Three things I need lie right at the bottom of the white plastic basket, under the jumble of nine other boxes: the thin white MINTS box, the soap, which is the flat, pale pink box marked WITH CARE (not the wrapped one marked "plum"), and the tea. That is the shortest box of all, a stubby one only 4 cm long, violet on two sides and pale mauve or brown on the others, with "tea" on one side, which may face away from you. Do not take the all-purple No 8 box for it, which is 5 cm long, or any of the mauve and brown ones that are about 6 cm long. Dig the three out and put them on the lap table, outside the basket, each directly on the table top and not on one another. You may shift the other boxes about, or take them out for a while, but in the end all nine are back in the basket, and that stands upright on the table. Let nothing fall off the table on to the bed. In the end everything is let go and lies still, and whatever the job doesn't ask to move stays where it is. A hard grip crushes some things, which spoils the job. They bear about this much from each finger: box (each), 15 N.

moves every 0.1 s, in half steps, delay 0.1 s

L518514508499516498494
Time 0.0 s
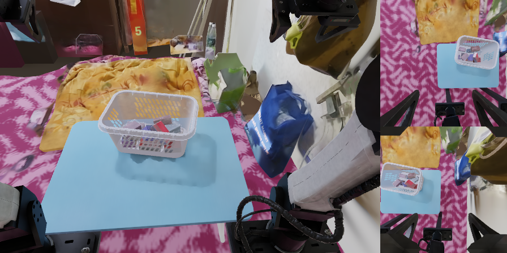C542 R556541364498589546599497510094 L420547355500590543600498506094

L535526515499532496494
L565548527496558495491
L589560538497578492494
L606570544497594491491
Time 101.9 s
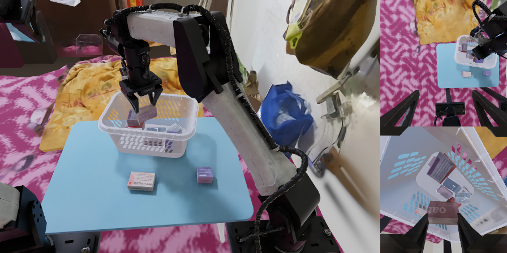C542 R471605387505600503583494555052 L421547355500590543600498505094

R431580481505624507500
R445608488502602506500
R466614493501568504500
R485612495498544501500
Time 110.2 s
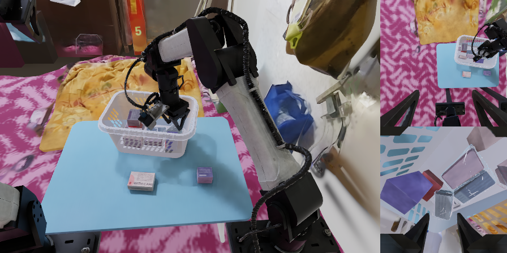C542 R489627397509599496430509571052 L421547355500590543600498505094

R507542495499504498495
R506536498501504497495
R504532499501504497495
R503532497499502498495
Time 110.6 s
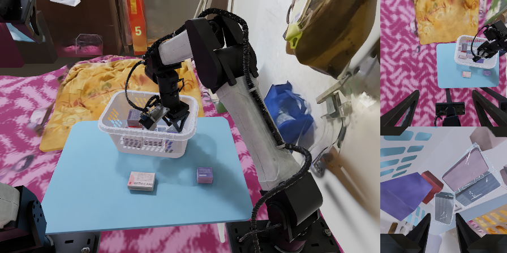C542 R489628396509600497430509571046 L421547355500590543600498505094

R504532494499502496495
R504532494499502496495
R506528493499502496495
R507522495499502496495
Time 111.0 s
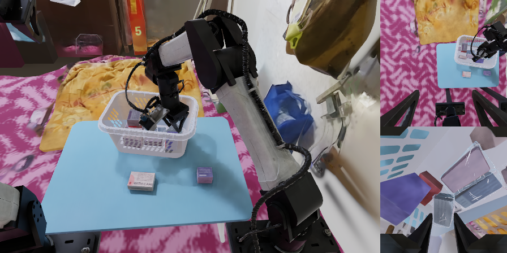C542 R490630396509600496430509571039 L421547355500590543600498505094

R504510499499502498495
R501502502502502499495
hold
hold
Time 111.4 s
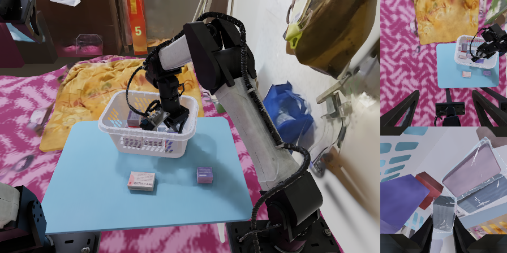C542 R490632396510599496431510572033 L421547355500590543600498505094

hold
hold
R500500500500500500495
R500500500500500500495
hold
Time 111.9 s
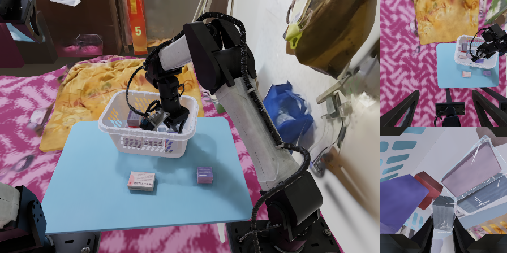C542 R490633396510599496431510572031 L421547355500590543600498505094

R500498500
R496486501
R495474504
R495462504
R495448504
R493436498497502503500
R488424492495504504500
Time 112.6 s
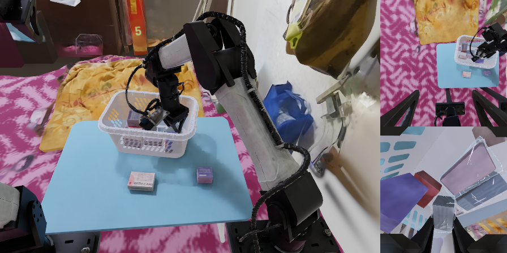C542 R490631396510599496431510572031 L421547355500590543600498505094

R475418484492512512500
R457414475488520519500
R433428467484530532500
R413442462478536540500
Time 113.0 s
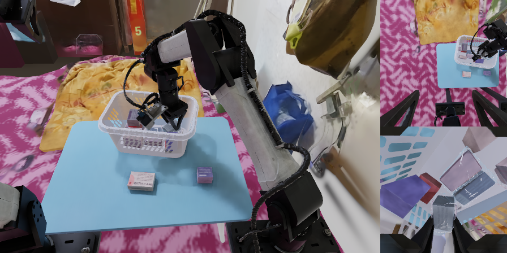C542 R488627396507599493436510576031 L421547355500590543600498505094

R413466466480534539500
R419484477483528536500
R441502485489520528500
R457514493493512522500
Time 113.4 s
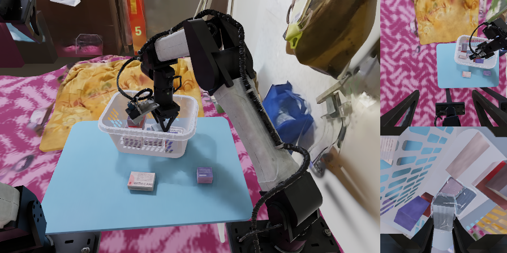C542 R480626392493599485447509584030 L421547355500590543600498505094

R471522491495506515500
R481526488495504510500
R483518489495502510500
R482508492497500510500
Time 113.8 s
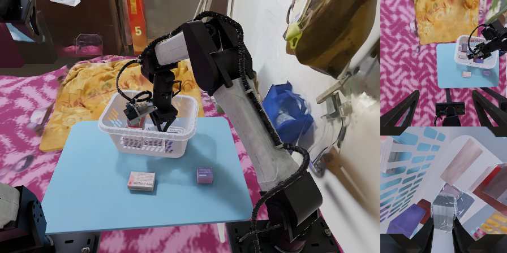C542 R479629391489598485450507586030 L421547355500590543600498505094

R479500495497500510500
R481496494497500510500
R481496494497500510500
R481498494497500510500
R481498494497500510500
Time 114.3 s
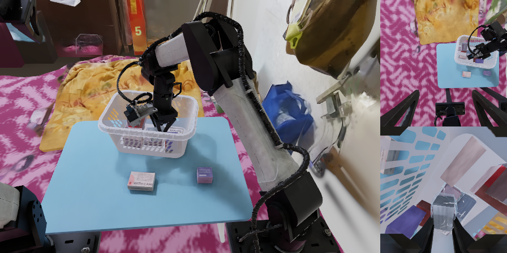C542 R479630391488598485450507586030 L421547355500590543600498505094

R485498495496500508500
R490498497
R495498498
hold
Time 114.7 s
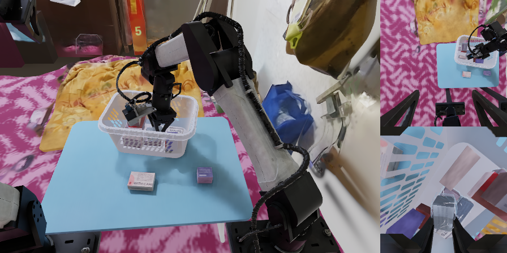C542 R477630391484597484450506586030 L421547355500590543600498505094

hold
hold
hold
R503498501501500497511
R501498502501500497511
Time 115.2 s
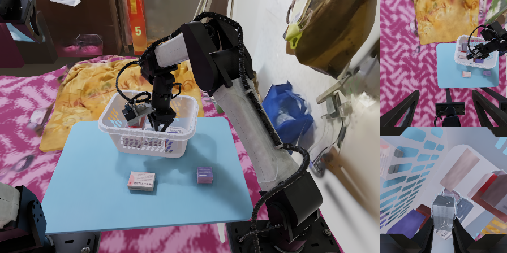C542 R476630390484597483450506586032 L421547355500590543600498505094

R499484503501500497507
R498472507
R503456508501502497500
R510450503500506496500
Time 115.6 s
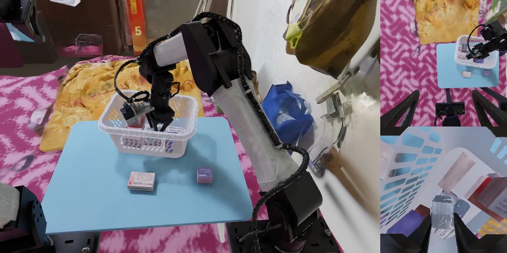C542 R475628391483597485450505586040 L421547355500590543600498505094

R527436503505518490511
R538416511510530486511
R559386532521550477509
R575358547531568469500
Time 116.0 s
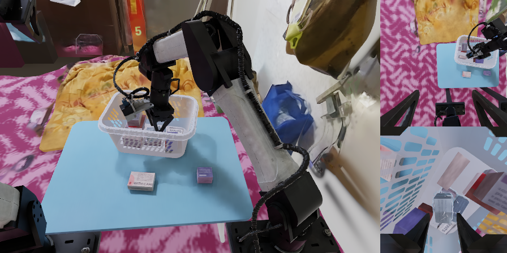C542 R476625392486598485457507590051 L421547355500590543600498505094

R590348559537580461500
R601354567537588455500
R590412554528572460500
R580468532520556467500
